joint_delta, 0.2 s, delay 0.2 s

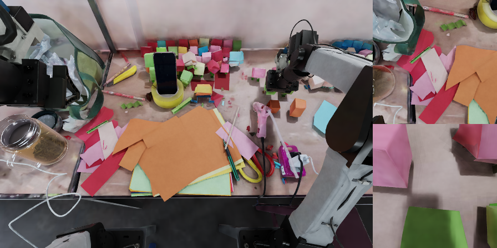R joints -10 126 97 -39 -1 -3, 503 -315 46, 38 -5 -92, -12 -99 1, 31. L joints 12 77 98 -85 6 12, 274 273 303, 44 0 -90, -1 -100 -1, 92. Camera 67 18 571, 47 -1 -88, 0 -100 1

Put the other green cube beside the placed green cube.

R500501500502498497499
